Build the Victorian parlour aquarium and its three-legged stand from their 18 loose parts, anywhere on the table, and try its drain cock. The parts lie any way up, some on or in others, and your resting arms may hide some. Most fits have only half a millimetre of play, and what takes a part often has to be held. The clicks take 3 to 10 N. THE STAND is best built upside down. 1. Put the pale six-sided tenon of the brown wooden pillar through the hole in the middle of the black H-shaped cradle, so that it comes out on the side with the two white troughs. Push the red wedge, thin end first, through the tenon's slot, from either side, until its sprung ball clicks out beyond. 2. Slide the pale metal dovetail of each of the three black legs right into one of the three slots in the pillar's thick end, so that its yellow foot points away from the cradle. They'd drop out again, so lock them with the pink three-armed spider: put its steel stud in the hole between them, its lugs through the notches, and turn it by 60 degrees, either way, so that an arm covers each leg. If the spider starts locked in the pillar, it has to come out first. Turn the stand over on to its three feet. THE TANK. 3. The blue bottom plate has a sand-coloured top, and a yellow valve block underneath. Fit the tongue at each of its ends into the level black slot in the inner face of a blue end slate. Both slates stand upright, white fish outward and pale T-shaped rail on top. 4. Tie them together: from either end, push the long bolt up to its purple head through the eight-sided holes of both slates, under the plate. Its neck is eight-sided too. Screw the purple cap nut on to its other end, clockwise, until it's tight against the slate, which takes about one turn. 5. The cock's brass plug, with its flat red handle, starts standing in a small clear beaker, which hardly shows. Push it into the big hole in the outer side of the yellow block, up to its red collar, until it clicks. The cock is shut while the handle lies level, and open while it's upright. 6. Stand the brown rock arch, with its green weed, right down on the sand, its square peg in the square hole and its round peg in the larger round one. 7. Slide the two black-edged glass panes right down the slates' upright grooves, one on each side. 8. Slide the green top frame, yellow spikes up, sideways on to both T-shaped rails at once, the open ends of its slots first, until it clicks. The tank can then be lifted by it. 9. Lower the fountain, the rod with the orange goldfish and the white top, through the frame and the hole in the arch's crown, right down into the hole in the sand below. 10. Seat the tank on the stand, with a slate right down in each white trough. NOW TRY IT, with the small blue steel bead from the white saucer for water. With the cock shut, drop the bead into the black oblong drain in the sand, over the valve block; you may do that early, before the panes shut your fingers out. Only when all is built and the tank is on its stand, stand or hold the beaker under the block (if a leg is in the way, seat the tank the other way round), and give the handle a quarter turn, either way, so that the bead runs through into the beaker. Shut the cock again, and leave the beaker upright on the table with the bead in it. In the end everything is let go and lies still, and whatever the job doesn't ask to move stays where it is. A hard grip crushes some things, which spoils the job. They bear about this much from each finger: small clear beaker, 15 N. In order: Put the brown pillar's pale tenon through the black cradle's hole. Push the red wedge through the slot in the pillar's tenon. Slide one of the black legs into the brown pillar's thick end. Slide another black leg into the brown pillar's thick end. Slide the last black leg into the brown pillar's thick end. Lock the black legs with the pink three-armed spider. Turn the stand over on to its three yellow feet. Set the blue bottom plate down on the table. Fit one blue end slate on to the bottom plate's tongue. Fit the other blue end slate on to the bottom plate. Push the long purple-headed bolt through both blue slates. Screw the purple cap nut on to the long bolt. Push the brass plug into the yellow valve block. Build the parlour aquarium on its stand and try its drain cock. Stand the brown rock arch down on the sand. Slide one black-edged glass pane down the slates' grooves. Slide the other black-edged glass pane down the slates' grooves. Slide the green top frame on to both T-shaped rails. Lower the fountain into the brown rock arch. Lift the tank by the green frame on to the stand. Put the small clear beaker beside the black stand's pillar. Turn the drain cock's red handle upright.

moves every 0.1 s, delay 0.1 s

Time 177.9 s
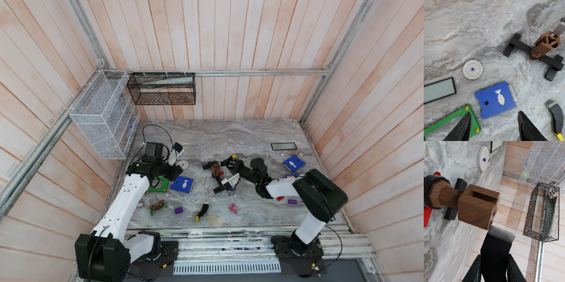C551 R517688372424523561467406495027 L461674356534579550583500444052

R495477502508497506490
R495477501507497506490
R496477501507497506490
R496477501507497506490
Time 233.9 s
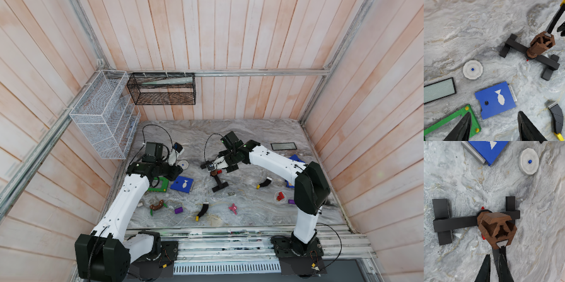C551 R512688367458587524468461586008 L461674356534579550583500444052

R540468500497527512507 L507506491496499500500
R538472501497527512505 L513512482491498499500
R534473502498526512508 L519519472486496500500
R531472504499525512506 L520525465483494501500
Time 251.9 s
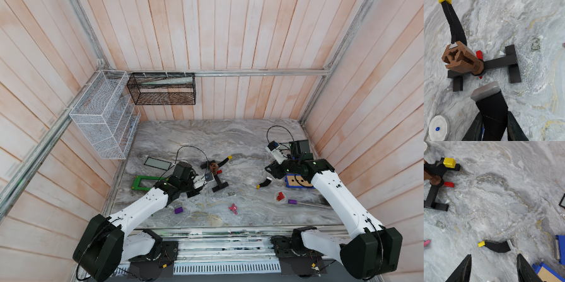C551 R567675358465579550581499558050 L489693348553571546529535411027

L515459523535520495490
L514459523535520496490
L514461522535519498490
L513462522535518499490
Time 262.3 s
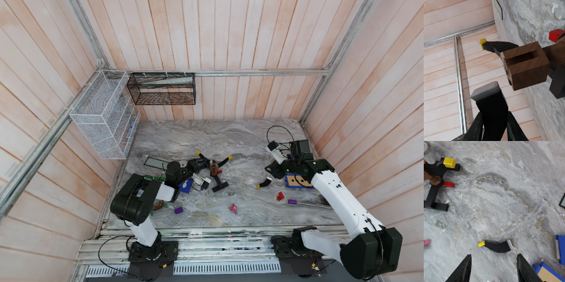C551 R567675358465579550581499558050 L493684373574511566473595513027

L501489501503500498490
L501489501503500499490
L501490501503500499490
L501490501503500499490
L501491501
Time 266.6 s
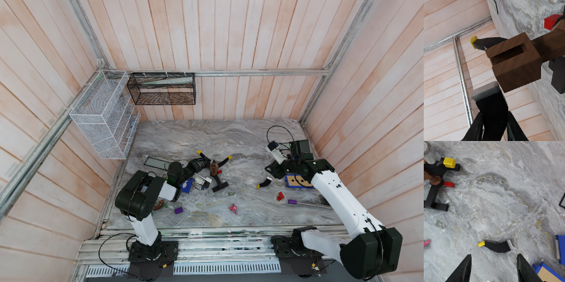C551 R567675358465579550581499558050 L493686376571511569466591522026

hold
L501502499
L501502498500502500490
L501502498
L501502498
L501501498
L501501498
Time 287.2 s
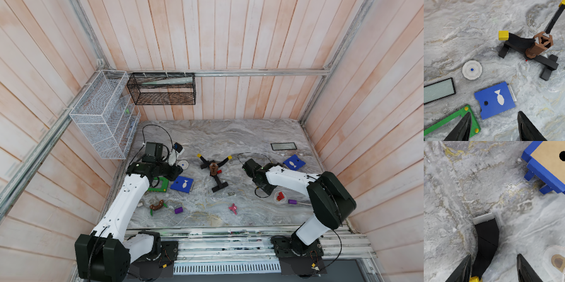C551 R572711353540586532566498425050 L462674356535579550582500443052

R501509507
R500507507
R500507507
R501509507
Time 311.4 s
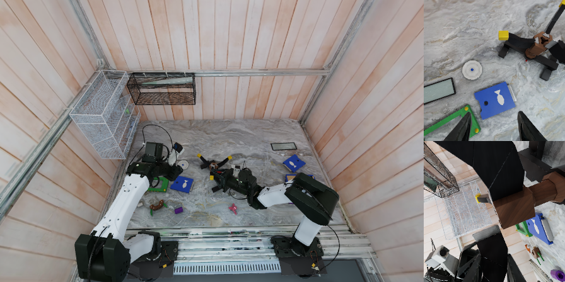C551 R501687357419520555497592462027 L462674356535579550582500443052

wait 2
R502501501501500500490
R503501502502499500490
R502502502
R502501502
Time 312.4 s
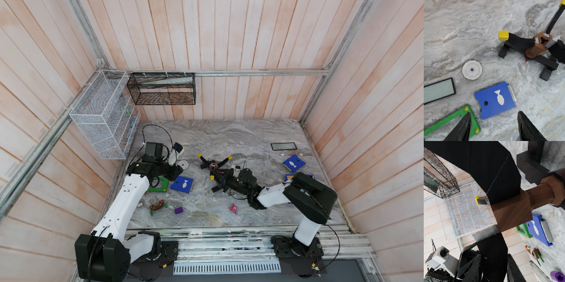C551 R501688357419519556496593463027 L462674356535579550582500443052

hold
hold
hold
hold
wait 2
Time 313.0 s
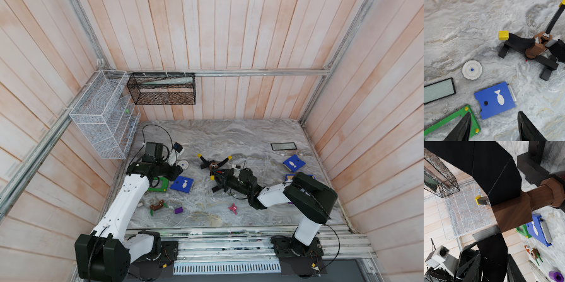C551 R502688357419519555497593464027 L462674356535579550582500443052

R500501500
R500502500
R500504500
R500506500
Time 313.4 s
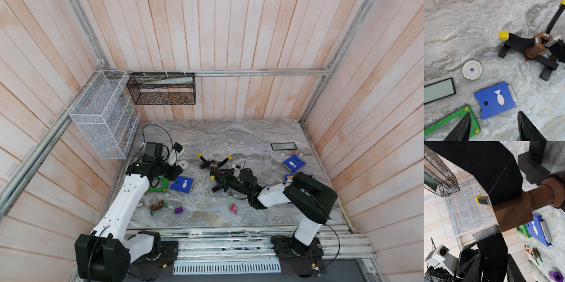C551 R502688357419518555497593464027 L462674356535579550582500443052

R500507500
R500507500
R500504501
R500503501
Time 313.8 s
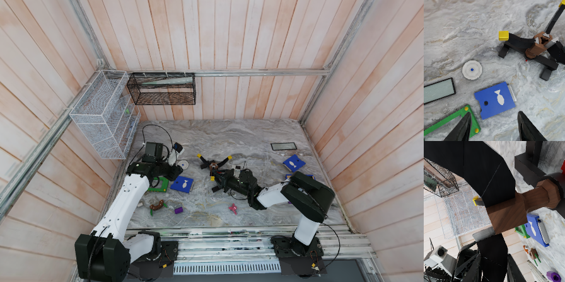C551 R502690357419519555497593464027 L462674356535579550582500443052

hold
hold
R500502500
R500502500
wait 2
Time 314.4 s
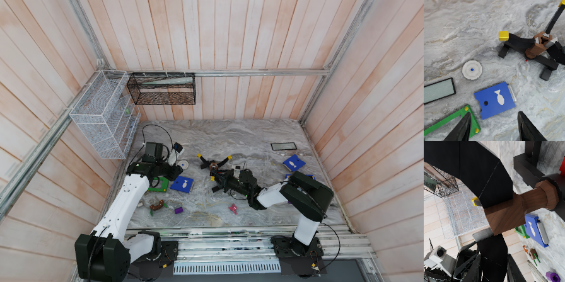C551 R502690357419518555497593464027 L462674356535579550582500443052

hold
R500505500499501500508
R500509500
R500508500
R500507499
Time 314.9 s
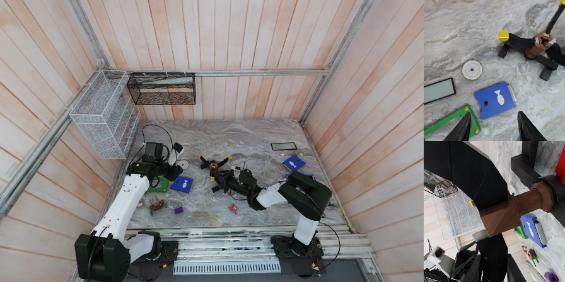C551 R502692357419519555497593463027 L462674356535579550582500443052

R499504500
R499505500
R500507499500500500500
R500508499
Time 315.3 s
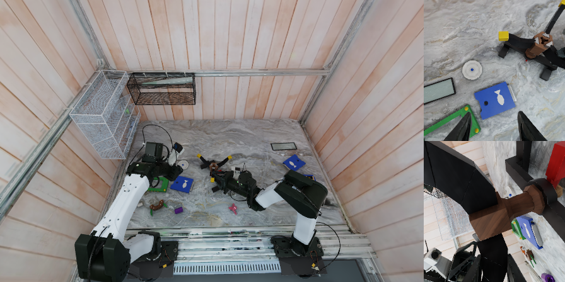C551 R502694357419519555497593464027 L462674356535579550582500443052

R500506499
R499504500
R500503500
R500503499
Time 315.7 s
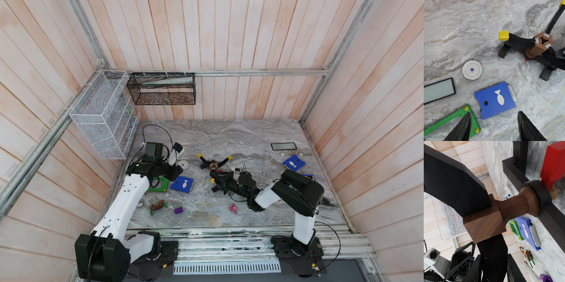C551 R501695357418518555497593464027 L462674356535579550582500443052

R500503499
R500503499
R500503499
R500503499
R500503499
R500503499
R500503500
R500503500
R500503500
R500503500
R500503500499500499526
R500503500499500499526
R500502499499500499515
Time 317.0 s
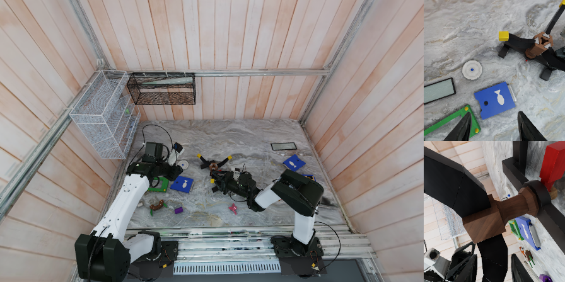C551 R501695357418518555497593464052 L462674356535579550582500443052

R500502499
R500502500
R500502500
R500502500
R500502500
R500502500
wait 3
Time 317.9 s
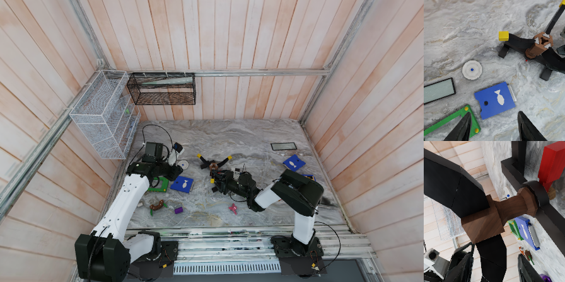C551 R502696357418519555497593464052 L462674356535579550582500443052

hold
hold
hold
R500498500
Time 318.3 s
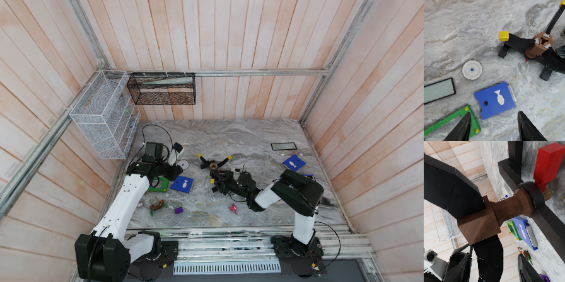C551 R502696357419520555498593463052 L462674356535579550582500443052

R500498500
R504497497
R508496495
R513495491
R515490490
R519486489502500502500
R522484489503500502500
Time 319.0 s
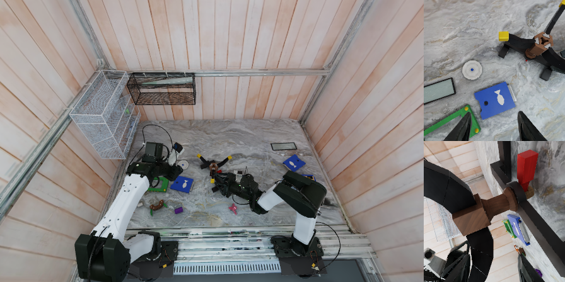C551 R505698354419523554500592461052 L462674356535579550582500443052

R524482491507500498500
R524481494510500493500
R522482498513499488500
R521488501513499484500
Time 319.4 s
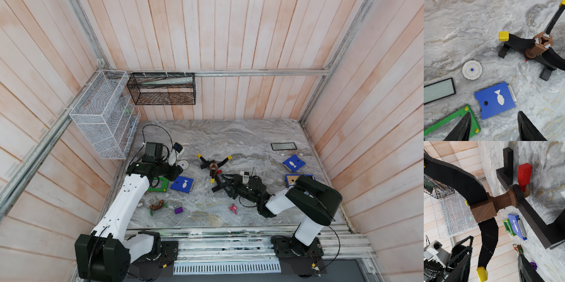C551 R514693351421522557503595468052 L462674356535579550582500443052

R521495501513499480500
R522501500511498477500
R523502500511498476500
R523502501511497476500
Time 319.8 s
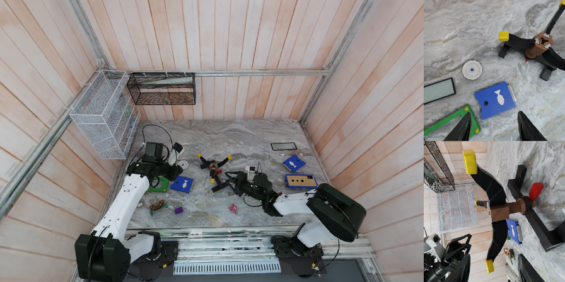C551 R520689352425528560520596481052 L462674356535579550582500443052

R522501501510497476500
R522499502510496476500
R521495503511496477500
R521492504511495477500
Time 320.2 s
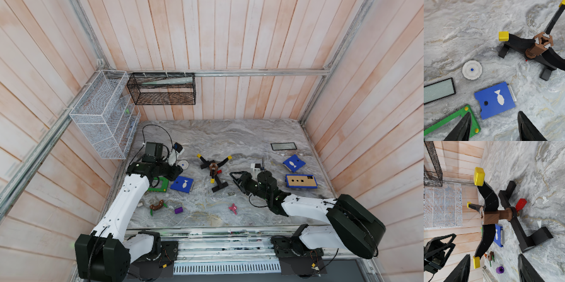C551 R527689353431538561542590491052 L462674356535579550582500443052

R521493503511494477500
R522493503510494477500
R522493502509493477500 L512498494497504502500
R521492502509493477500 L524496488494508503500
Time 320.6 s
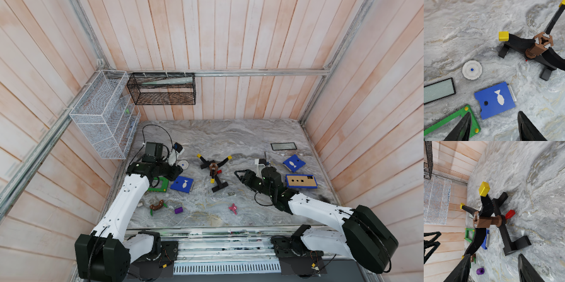C551 R533687354437546563560580501052 L462674356534579550582500443052

R519492501508492479500 L534494482491511505500
R518492500507492481500 L538493478490512506500
R516493500506493484500 L533495477489511507500
R516492500505492485500 L531498476489510509500
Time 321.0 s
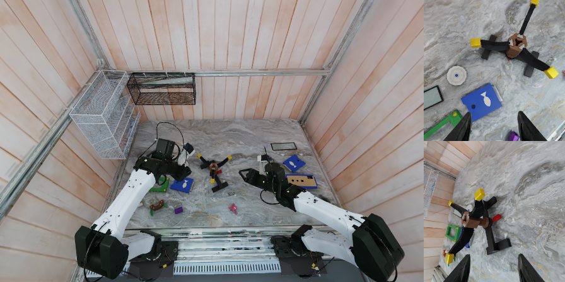C551 R540686355444554563575566510052 L475671352539584539572499431052

R516490501505492485500 L530500476489510510500
R514488501505492486500 L528501476490510511500
R513487500506491487500 L528504476490510511500
R514488499505491486500 L529507476491510512500
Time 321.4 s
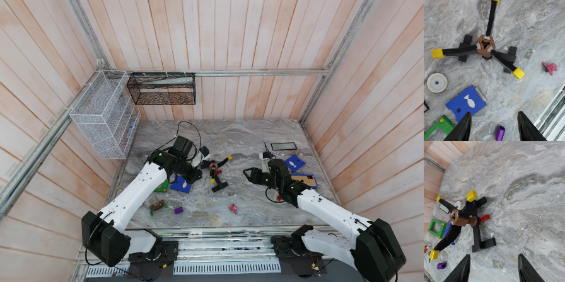C551 R544685356448559562582555516052 L486670346537589527563498422052

R514489499505491487500 L527509477492510512500
R514488499504491487500 L526513477493510513500
R514488499504490488500 L526516478493510513500
R514488499504490488500 L526516479494510513500
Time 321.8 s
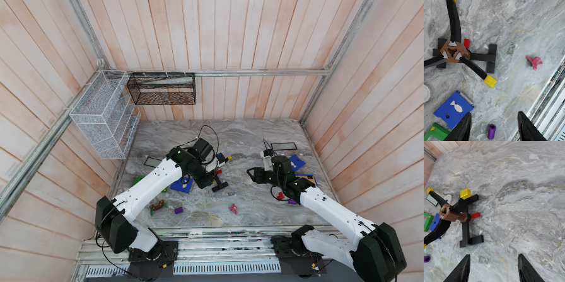C551 R550683357454565560588540525052 L499673339530594515550498413052

R513487499504490488500 L526520480494511513494
R513488498503489488500 L525522481495511513494
R513488498503489488500 L525524481496511513500
R514489498502489488500 L525526481497511513500
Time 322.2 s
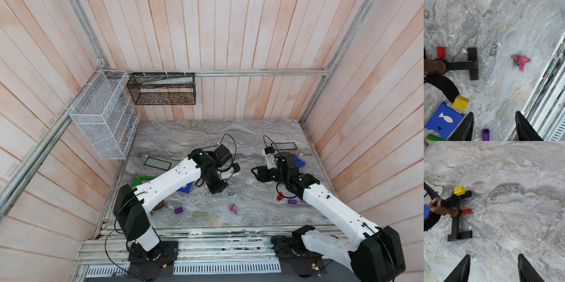C551 R555680358458569559590527533052 L510680333522597506538498407047

R514491497501489489500 L524526481497511513500
R514492497500488489500 L524526482498512513500
R509495497500491492500 L514518487499508511500
R507496497499490492500 L512519488499508510494
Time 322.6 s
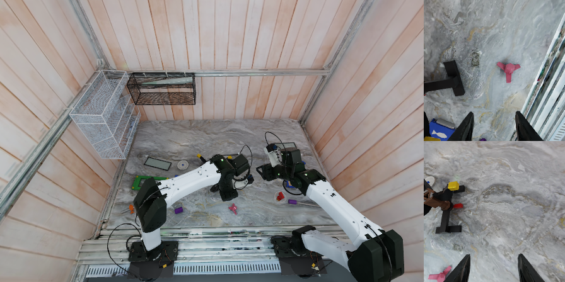C551 R559678358461572558590516540052 L519688329514599502527498404047

R507496496499490493500 L509518488499508510494
R508494498499491493500 L511519489499508510500
R507493498499492495500 L510519487499508510500
R504495497499493496500 L505516489499507510500
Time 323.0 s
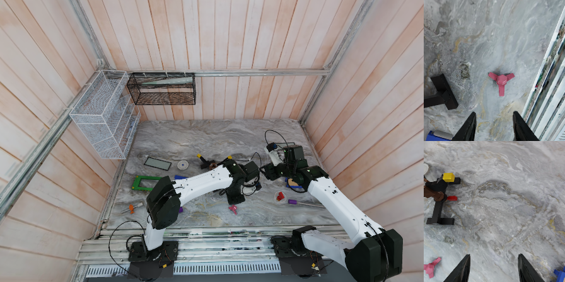C551 R563677359464575555588507548052 L526694326508600500520498402041

R505495497499493496500 L500514492500506508500
R505495497499493496500 L496512495500504507500
R506494498499493496500 L493512496500503506500
R505494498499493497500 L493514497500502506500
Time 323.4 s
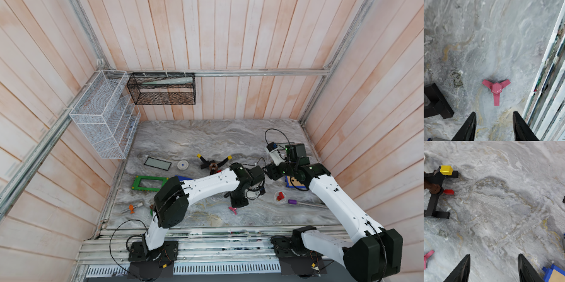C551 R565676359466577553585502552052 L528696325506600500517499401041

R505495498498493497500 L493516496500502506500
R504495497498494498500 L492519495499503507500
R503496497498495498500 L492519494499503507500
R500496496498496500500 L492515495499503506500
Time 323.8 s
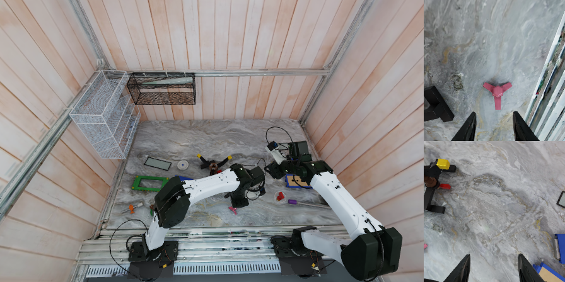C551 R568676359467579552583497556052 L529698325506600500516499401041

R499497497498497501500 L491512495499502506500
R498497498498498502500 L491510495499502506500
R498496498498499503500 L491509494499502506500
R497496498499499503500 L490509494499502506500
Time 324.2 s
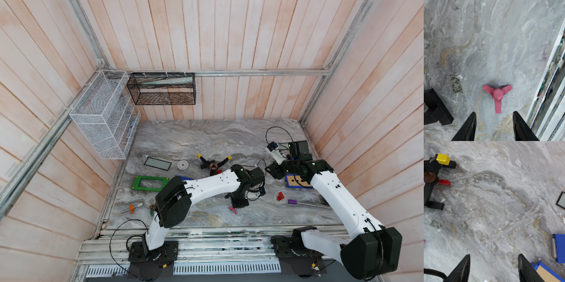C551 R568676359467580551581496558052 L529699325506600500516499401041

R497495498499499503500 L490509494499502506500
R497495498499499503500 L490509494499502506500
R497495498499499503500 L490509494499502506500
R497495498499499503500 L490508494499502506500
R497495498499500503500 L491507495499502506500
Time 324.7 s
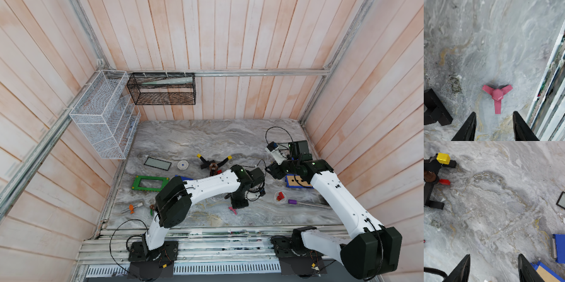C551 R568676359467580551581496558052 L529700324506600500516499401041

R497495498499500503500 L492506496499502505500
R497495498499500503500 L492506496499501505500
R497495498499500503500 L492506496499501505500
R497495498499500503500 L492506496499501505500
R497496498499500503500 L492506496499501505500
R498497499 L492506496499501505500
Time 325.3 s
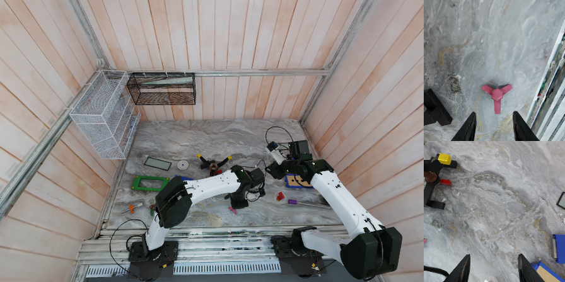C551 R567675359466580550581497559052 L529700325505600500516499401041

R499498499 L492505496499501505500
L493504496499501504500
L495502498
L497501499
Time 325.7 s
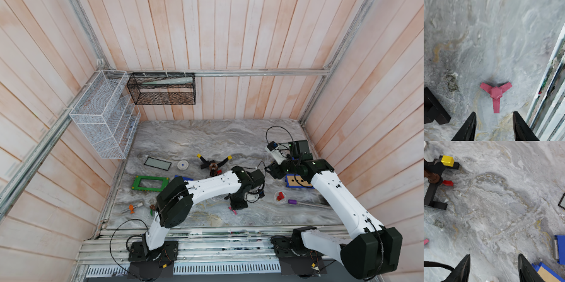C551 R567675358466580550581498559052 L528701324502600500515499401041

L498501499
L498501499
L498501499
L498501499
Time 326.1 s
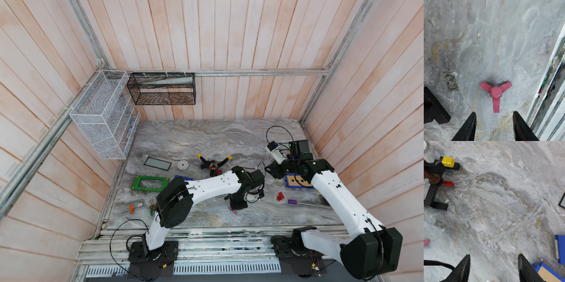C551 R567675358465580550581499559052 L527701324502600500515499401041

L498501499
L498501499
L498501499
hold
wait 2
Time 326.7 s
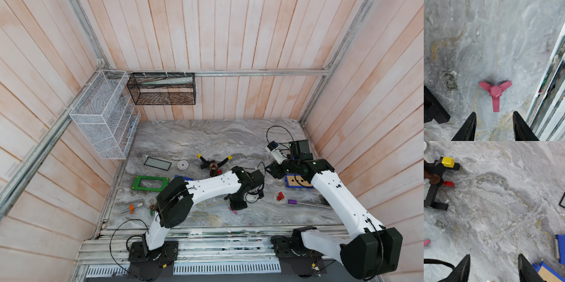C551 R567675358465580550581499558052 L527701323501600499515499401041

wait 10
L503507500
L505512500501499500500
L506515500
L507512501501498499500
L507509503501497498500
L507507504501497498500
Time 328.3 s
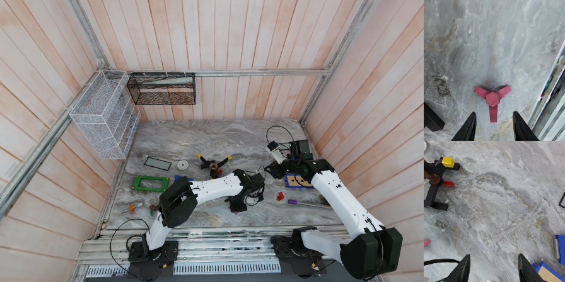C551 R567675358465580550581499558052 L527706323499600499514499401041

L506508504501497498500
L505509503501498498500
L504509503501498498500
L504506503501498498500
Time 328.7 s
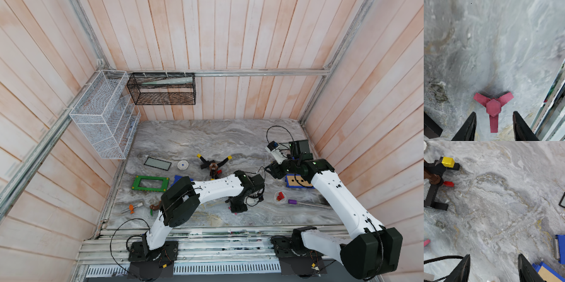C551 R567675358465580550581499558052 L527709323499600499514499401041

L505503503501498498500
L505501503501498498500
L504500503501498498500
L504499503501498498500
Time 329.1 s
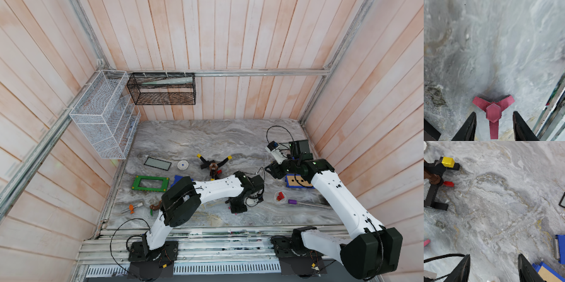C551 R567675358465580550581499558052 L528710323499600499514499401041

L503499503501498498500
L503499502501498498500
L503499502501498498500
L503499502501498498500
L504498503501498498500
L504498503501498498500
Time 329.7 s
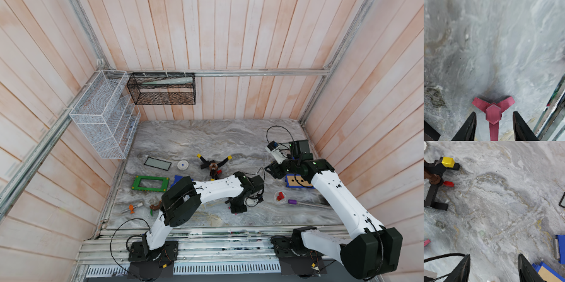C551 R567675358465580550581499558052 L528711323499600499514499401041

L504498503501498498500
L504497503501498498500
L504498503501498498500
L504498503501498498500
L504498503501498498500
L504498503501498498500
L504497503501498498500
L503498502501498498500
L503498502
L502498502
L502498502
